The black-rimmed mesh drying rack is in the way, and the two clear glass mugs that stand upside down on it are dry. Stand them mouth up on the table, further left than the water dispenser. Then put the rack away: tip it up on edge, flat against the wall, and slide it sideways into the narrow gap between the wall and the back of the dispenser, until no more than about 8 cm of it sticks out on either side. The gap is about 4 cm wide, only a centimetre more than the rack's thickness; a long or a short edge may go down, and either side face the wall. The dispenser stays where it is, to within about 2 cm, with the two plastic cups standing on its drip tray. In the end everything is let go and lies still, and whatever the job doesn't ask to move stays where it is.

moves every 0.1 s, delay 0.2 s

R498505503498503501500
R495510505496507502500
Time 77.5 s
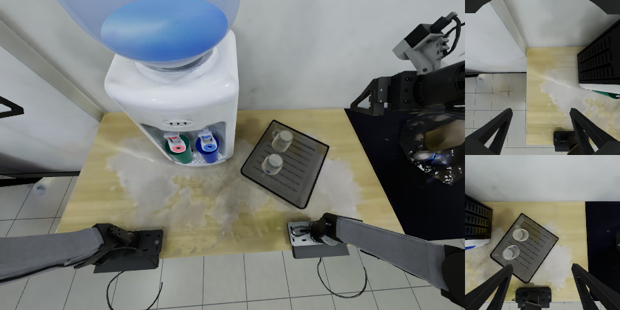C565 R585562314499588547600499504092 L379562300496587550600502504092

R486520510492507503500
R480529515489507504500
R482528514489506503500
R483530514489506502500
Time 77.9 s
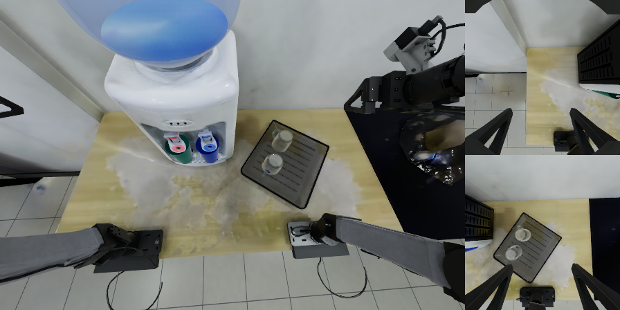C565 R583564315498589545600501502092 L379562300496587550600502504092

R482530514490506501500
R479533514489505501500
R478537514488505501500
R479538514488506500500
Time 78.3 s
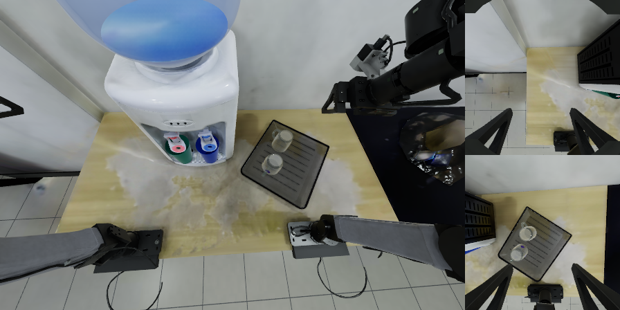C565 R575574320495594533600505500092 L379562300496587550600502504092

R480538512489506500500
R481538511489505499500
R482540509489505498500
R482540509489505497500
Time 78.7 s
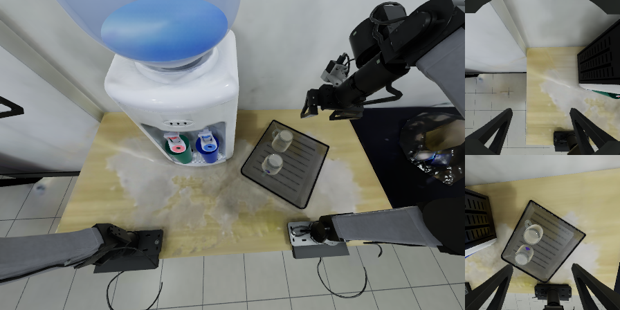C565 R567585324494598521600506498092 L379562300496587550600502504092

R488529505492504497500
R491526503492503497500
R494523500493503497500
R493525499492502496500
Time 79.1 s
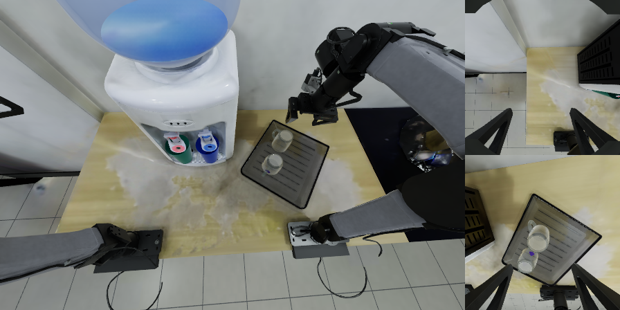C565 R560597327495599510600505496092 L379562300496587550600502504092

R493524499492501496500
R494522498493501496500
R497517497494502496500
R499514496495502497500
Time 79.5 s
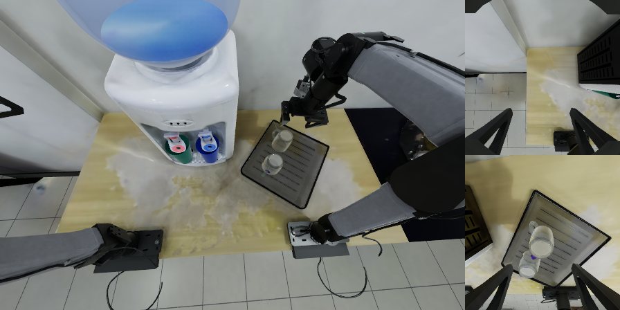C565 R557603328496600504600504495092 L379562300496587550600502504092

R500514495495501497500
R499515495494501496500
R498516495494500496500
R498516495493500496500
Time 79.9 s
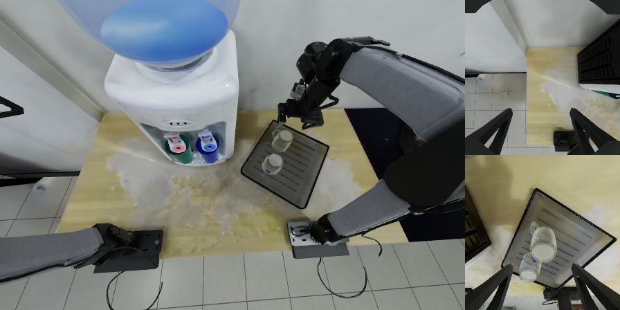C565 R556606329497600503600503495092 L379562300496587550600502504092

R500512495495501497500
R502508495496501497500
R502505495497501497500
R502505494496501497500
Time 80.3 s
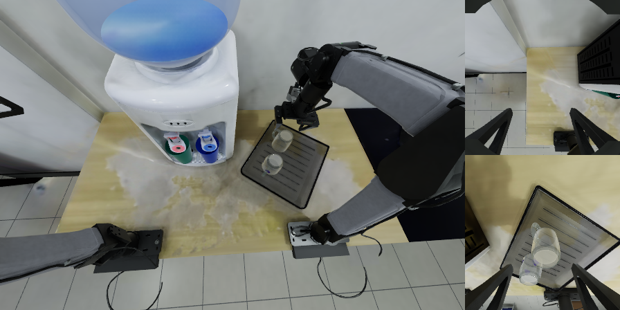C565 R554609329498600500600502495092 L379562300496587550600502504092

R503505494496501497500
R503505494496501497500
R503504494497501497500
R502503494497500498500
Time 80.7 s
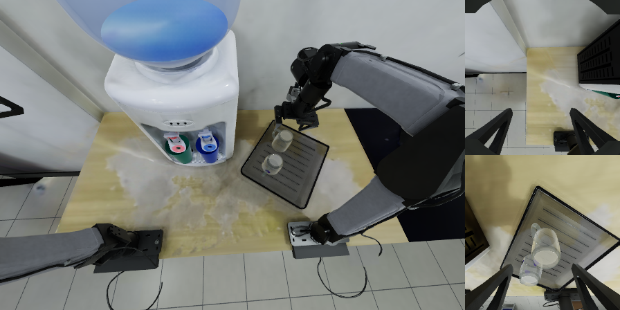C565 R554609329498600500600502495092 L379562300496587550600502504092

R502502494497500498500
R502502494497500499500
R502502495
R501501497
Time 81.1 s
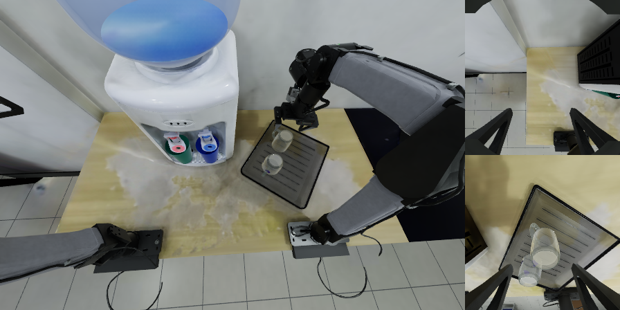C565 R555610329500600499600500494092 L379562300496587550600502504092

R500500498
hold
hold
hold
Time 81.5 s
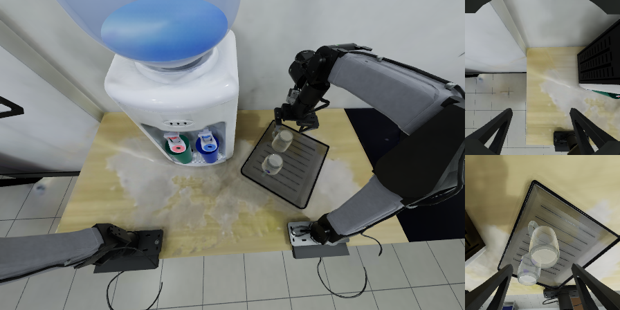C565 R555610328500600497600499494092 L379562300496587550600502504092

hold
R499507506503500501500
R498514511507500502500
R499527508506500502500
R500533507506500502500
R500530508506500502500
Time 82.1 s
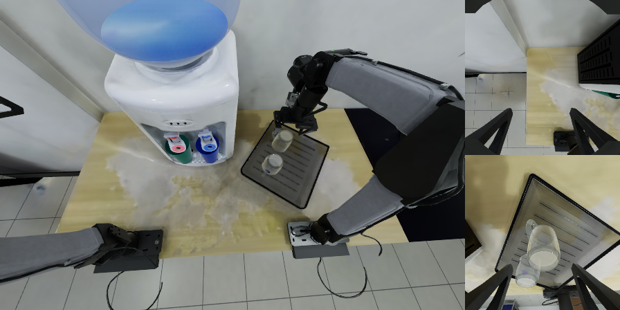C565 R555614326501600495600499494092 L379562300496587550600502504092

R499526509506500502500
R498519511506500502500
R498515510505500501500
R498509511505499501500
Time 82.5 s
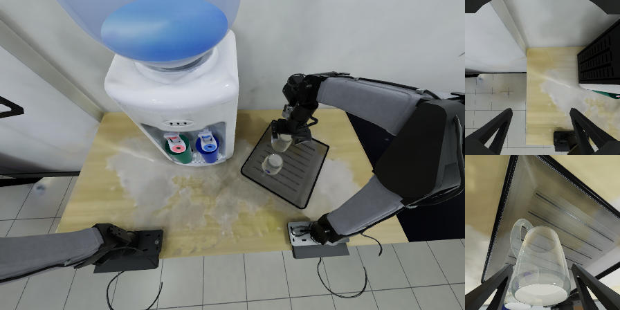C565 R556625323501600493600498494092 L379562300496587550600502504092

R499504511505500501500
R500501511505500501500
R500500510504500501500
R500500509504500501500
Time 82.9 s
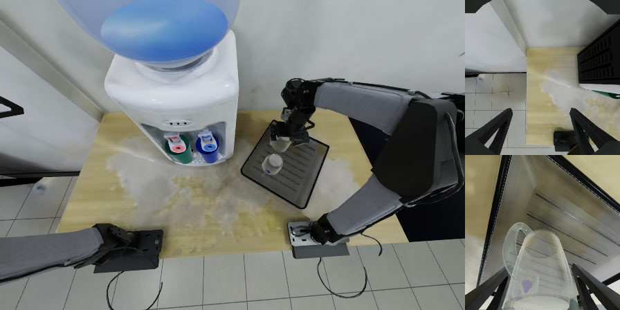C565 R556628324501600494600498494092 L379562300496587550600502504092

R500500508503500501500
R499500507503499501460
R499500505502499501460
R500500503501499501472
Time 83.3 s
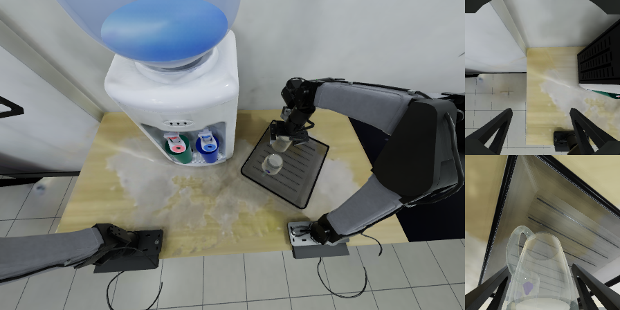C565 R556628325501600496600499494083 L379562300496587550600502504092

R499500503501499501483
R499500502501499501483
R500500501500499501483
R500492493497499501490 L510499501503503497500
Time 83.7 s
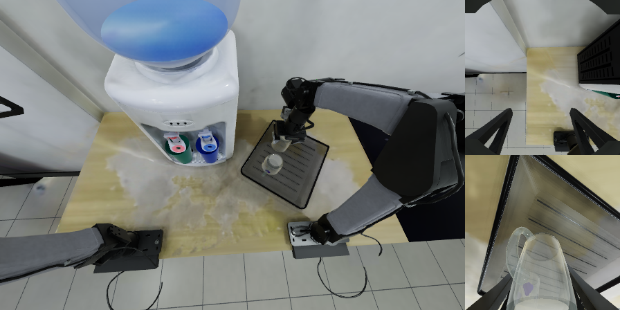C565 R556628325501600496600499494063 L379562300496587550600502504092

R500484485493499502490 L520499501505506495500
R496470488495500505490 L534500498508509492500
R493456490496501508490 L546496494511512490500
R491452496499501509490 L546491493512512492500
R487448498503501513490 L549490494512513492500
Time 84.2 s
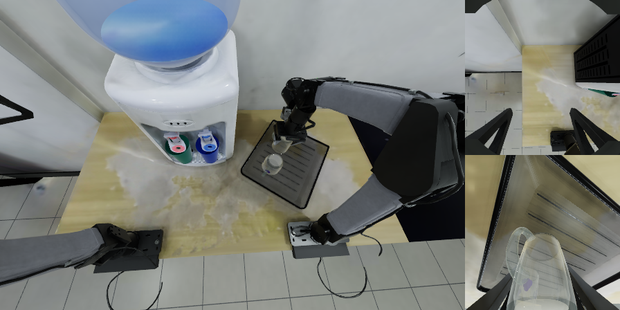C565 R555627323500600493600499496063 L383566299502587550600496502092

R483447496505502515490 L551493494512514490500
R480443495506502518490 L553498492511515489500
R476444492507502520490 L554498491511515488500
R473449487507502523490 L555496491512516488500
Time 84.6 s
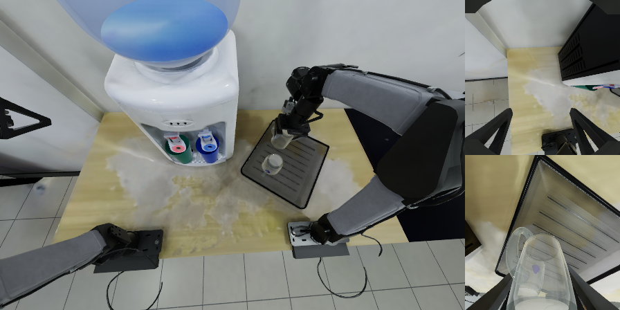C565 R553620324493599493600507495063 L394566296512583555599489494092

R474457483506502522490 L552495492512515488500
R472463478504503524490 L552496492512515487500
R471468476504503525490 L553496491512515486500
R472470480504503524490 L548496492511514487500
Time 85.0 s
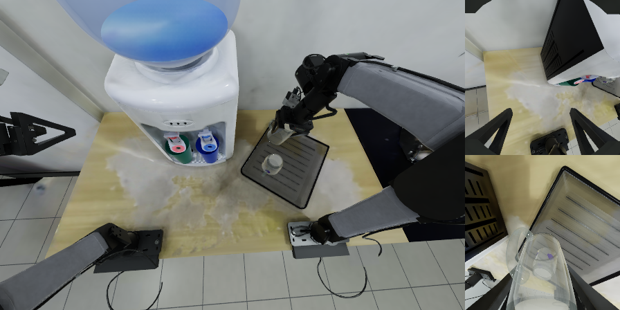C565 R546609322475597499597525495063 L410568292529576558596478481092

R470467482505504525490 L548495492511514486500
R467464484506504527490 L550495492511514484500
R470467486506503525490 L544495493510512485500
R468465484505502527490 L545494493510512484500
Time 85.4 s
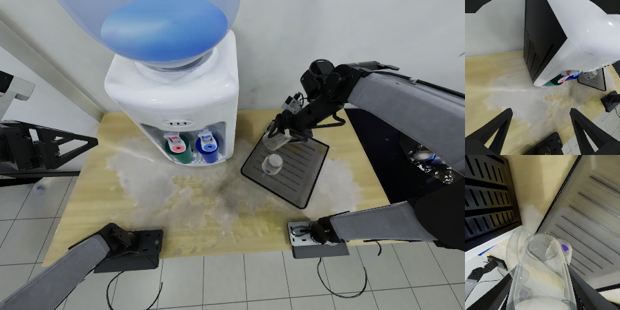C565 R541606315458591499591541494063 L423570290544568558590471467092

R465463482506502529490 L546493493510512483500
R469465484505501526490 L541493494508511485500
R468462482506501528490 L542492494509511484500
R465460482506500530490 L543491495510512483500
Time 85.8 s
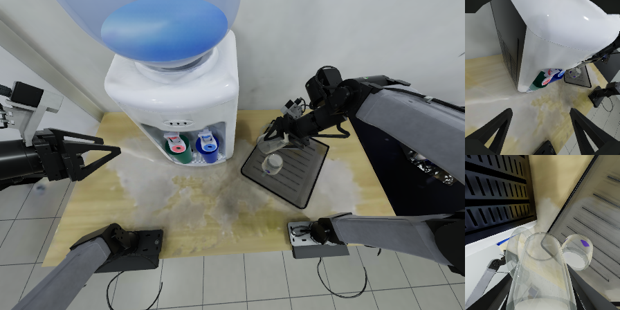C565 R535603309443582502582557491063 L435573287558559556581463454092

R468463483506499527490 L538492495508511485500
R466459482506498528490 L539488494509511484500
R465456482507498530490 L541487494510512483500
R469459483506498527490 L537489493509512485500
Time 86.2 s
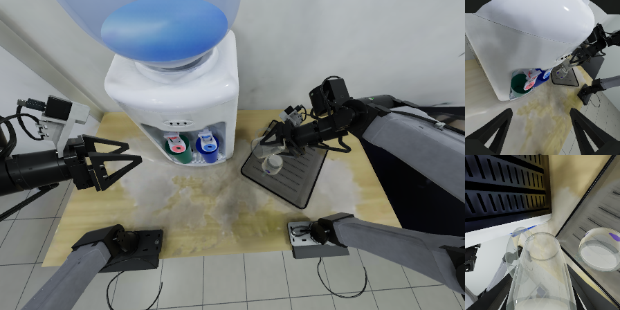C565 R529600303429570504570571490063 L447575285570549552571458444092

R469456480506497529490 L537486491510513484500
R469453480507497530490 L539483491512514483500
R472455481507496528490 L536485490511513485500
R471450476508494530490 L537484488511514484500
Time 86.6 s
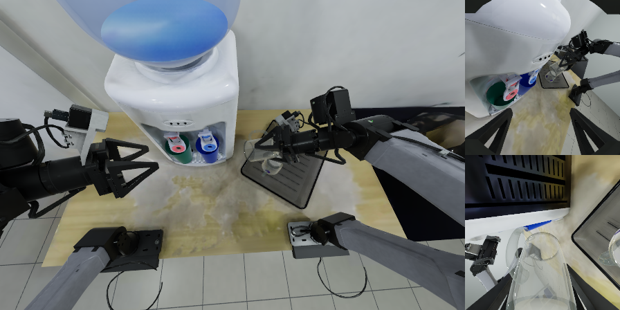C565 R523596298418556507556583490063 L459576282581536546559454433092

R470445474510494533490 L537478488514514482500
R475450477510494528490 L529481489513511485500
R477449472510492529490 L528482489513511485500
R478447469511492530490 L530481488514512483500
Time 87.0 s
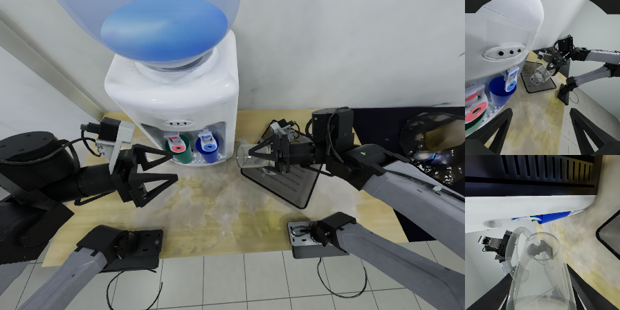C565 R516593290408539507538592491063 L471578277592522533540451423092

R482453469511492527490 L527484488512511486500
R485457469510491524490 L523490489508509488500
R488459477510492521490 L519492494506507490500
R490464476509492518490 L519499492504507491500
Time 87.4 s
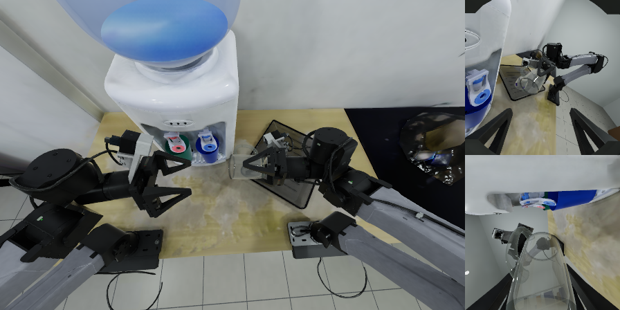C565 R510591282402522503522597492063 L480578272597509520522453415092

R492468477508492516490 L517501493502506493500
R494468480508494515490 L514497495503504493500
R496468486509496513490 L508491497505502494500
R497470488509496512490 L506492498504501495500
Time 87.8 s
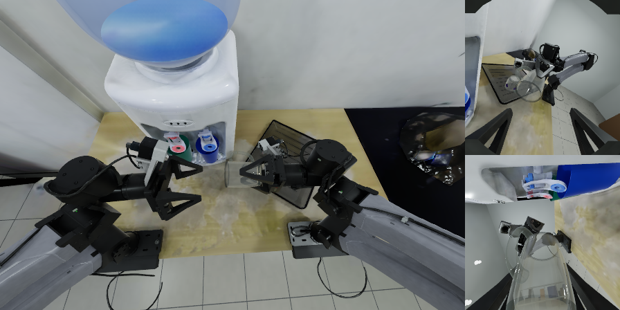C565 R507590276401513498513599491063 L486582269599505512512450414092

R497472491509497511490 L505495499502501496500
R497475490508497510490 L505499498501501497500
R497478490507497509490 L505501498500501498500
R497479491506497508490 L505501498
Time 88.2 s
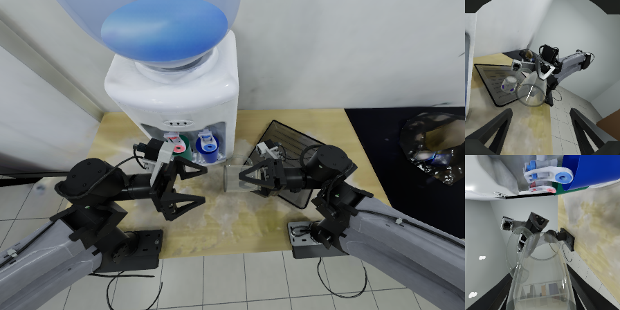C565 R507589273401509496509599492063 L488583269600502509509450414092

R497480491506498508490 L505502498500501499500
R498480493506498508490 L504500499
R498479495507499508490 L503498499
R499477498507499508490 L502495499
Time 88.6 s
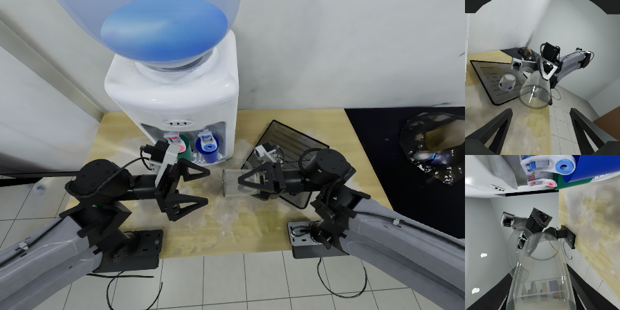C565 R506590271401508493509599491063 L489585268600503507508448415092

R499476498507499508490 L501495500
R499477498507499507490 L501496500
R499477498507499507490 L501496500
R499478498507500507490 L501497500
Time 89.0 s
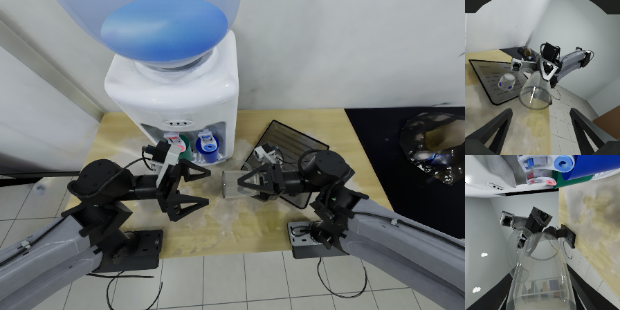C565 R506590271401508492508599491063 L489585268600503507508448415092

R499480498507500506490 L500498500
R499483498506500505490
R500489501504500503490
R499494502
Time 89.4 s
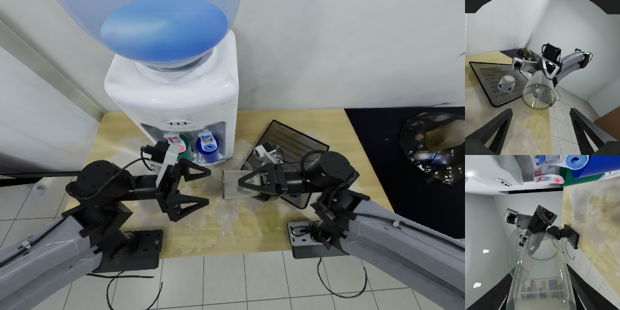C565 R506587270400504492504600495063 L490584268600502507507449414092

R499496502
R499497502
R499497502
R500498502
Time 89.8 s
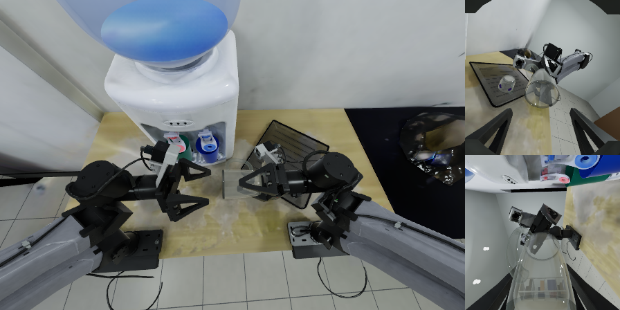C565 R506585269400502492502600497063 L490584268600502508507449414092

hold
R500502501
R500502500
R500502500
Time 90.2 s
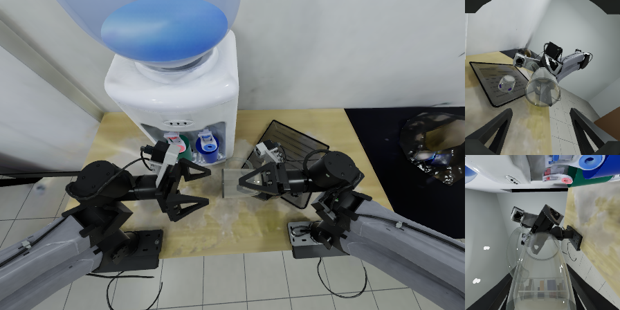C565 R505584270400501492502600498063 L490584268600502508507449414092

R500502500
R500502500
R500502500
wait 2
R496501501500501500490 L503498501
R493500503500502500490 L506497503501499500500
R490499503 L510495503
R489496502 L512493505
R489494502502501502490 L513492506
R489494502502501503490 L513489508503498498500
R488493501503501503490 L514487508504498498500
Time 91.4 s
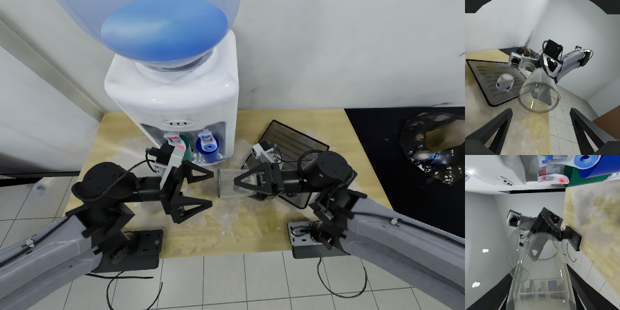C565 R503586270400504492504600495063 L492586267600503507508448415092

R488492500503501503490 L515485508504498497500
R488491500503501503490 L515483507505499497500
R489492501503501503490 L515483507505499497500
R491494500502500503490 L514484506504499497500
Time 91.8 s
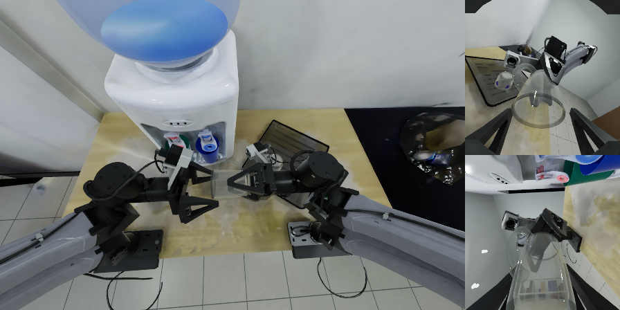C565 R499586270400504492505600495063 L495587267600505507509447416092

R492494499502500503490 L512485505504500497500
R495493499502500503490 L509485506504499497500
R497491500503500503490 L507484507504499497500
R498491501503500503490 L506483506505499496460
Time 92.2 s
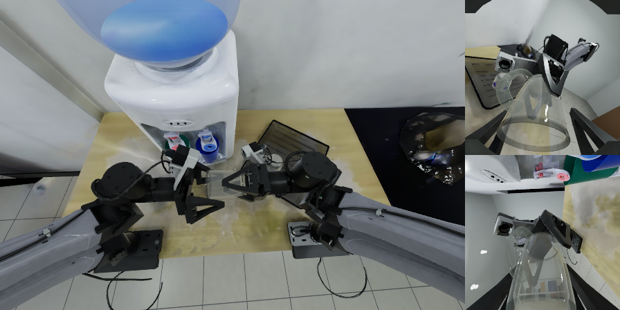C565 R496587269400505492505600495063 L498588267600506506508446416092

R498492501502500503490 L505484506504500496460
R499494500502500503490 L505485505504500497472
R499495501502501502490 L505484503504501497479
R499495501 L505484503504501497479
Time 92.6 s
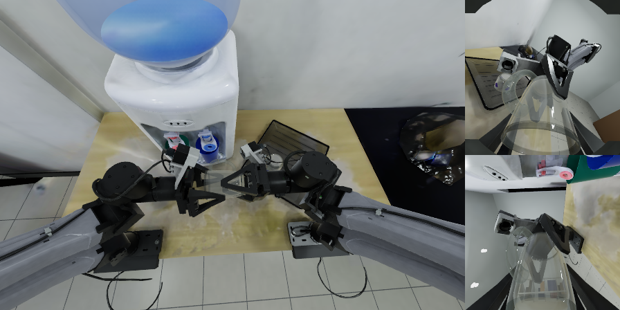C565 R496586269400504491505600496063 L498588268599506508510447416066

R499495501 L505485503504501497479
R499495501502501502530 L505485503504501497490
R499495501502501502530 L505485502504501497490
R499496501501501502521 L505484502504501497490
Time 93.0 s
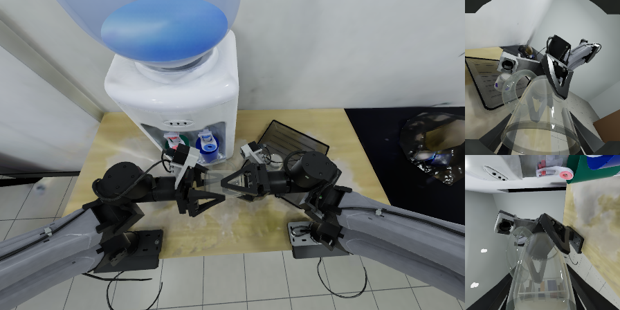C565 R496586269400504491504600496066 L498588268599506508510447416066

R500504499 L504484501505501496490
R501508498498500498500 L502489501504501497490
R501510498497500497500 L500494500503501498490
R510519492493496493500 L492506491498505502490
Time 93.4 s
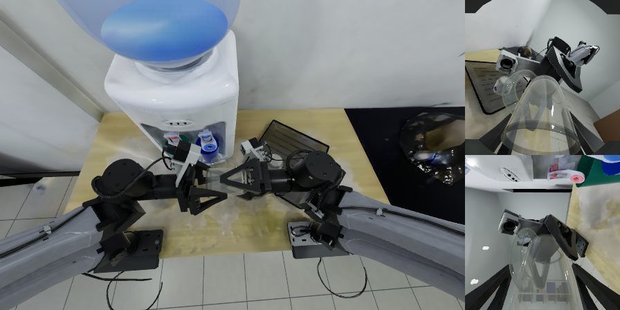C565 R495582270400500492500600500091 L499585269600504508509448415066

R518528486490491489500 L484516484494509506490
R518529485490491489500 L484517483493509506490
R526527492490496490500 L473521488492504508490
R532526499490501490500 L464527492491500509490
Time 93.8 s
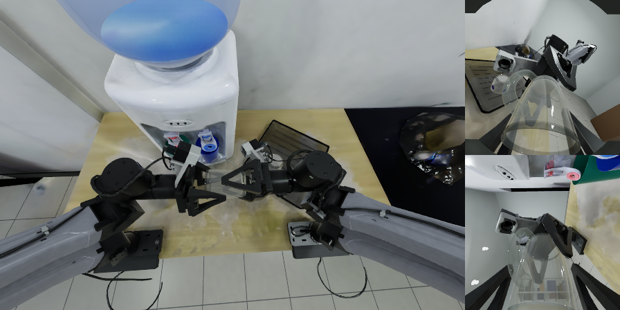C565 R497584269400503491503600497091 L498585267600505504506447416066

R539524506490505491500 L454533495489496511490
R528521501492502492500 L466534492489498510490
R522525501489503489500 L466536491487496513490
R520527503486506486500 L463536491486493515490
